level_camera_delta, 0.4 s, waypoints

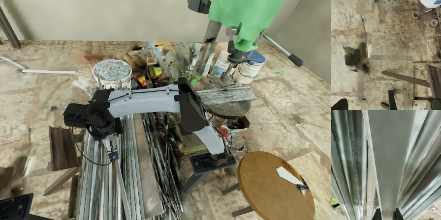R -151 557 332, -7 94 32, -92 6 -38, 13. L -586 336 310, -12 89 43, 96 -1 28, 92. Camera 569, 10 75 65, 99 -14 0

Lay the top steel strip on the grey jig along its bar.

R493471501504497507487 L500500500500500500500
